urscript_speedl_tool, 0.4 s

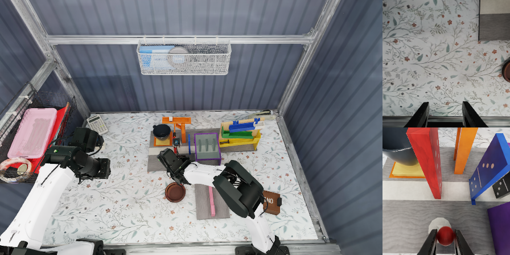R -67 858 508, -4 66 75, 100 -1 6, 20. L -336 706 361, -2 96 29, 100 2 2, 39. Camera 925, -1 78 63, 100 1 0

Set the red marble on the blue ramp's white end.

speedl(in_tool([0.127, 0.160, -0.083, -0.01, -0.03, 0.01]), a=5) # right
rq_move(207) # right
speedl(in_tool([0.000, 0.000, 0.000, 0.00, 0.00, 0.00]), a=5) # left
rq_move(141) # left
